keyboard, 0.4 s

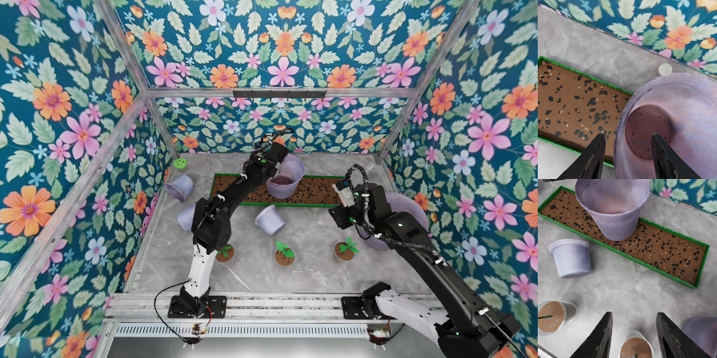R 238 646 372, -29 72 62, 90 0 43, 45. L -18 702 606, -12 72 68, 94 -14 32, 47. Camera 890, 0 79 62, 100 0 0

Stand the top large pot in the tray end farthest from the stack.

R> a1 r2 w1 L> d2 f7 q1 x1
